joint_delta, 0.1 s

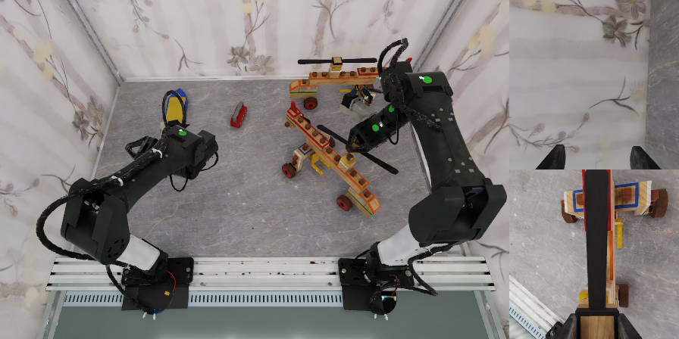R joints 5 91 93 -87 -20 -31, 287 -234 223, 6 34 -94, 58 -78 -24, 31. L joints -31 88 64 -85 -73 -25, 268 340 227, 38 89 -26, 0 -28 -96, 49. Camera -127 9 879, 47 2 -88, 1 -100 -2

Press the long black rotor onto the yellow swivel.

R500502504491496497469 L500500500500500500499
